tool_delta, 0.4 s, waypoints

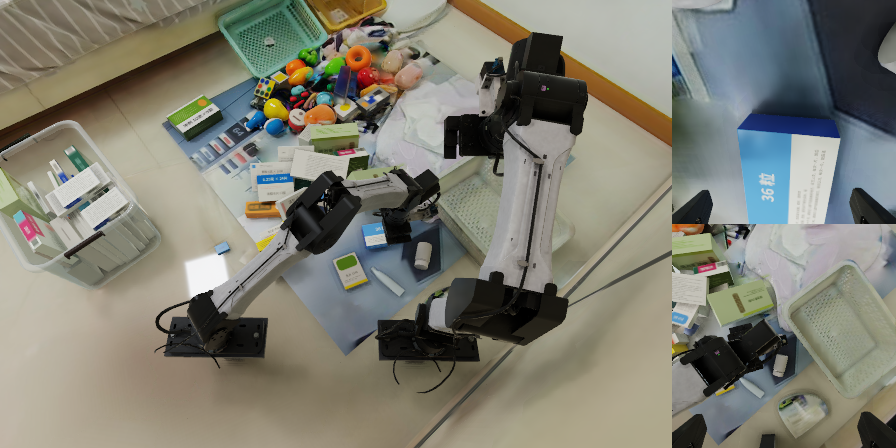R 248 527 439, 3 88 48, 100 -2 -3, 94. L 152 940 492, -1 99 16, 20 16 -97, 87. Camera 998, 0 88 47, 100 0 0

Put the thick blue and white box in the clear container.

R500500500500500500501 L492503535498496501501
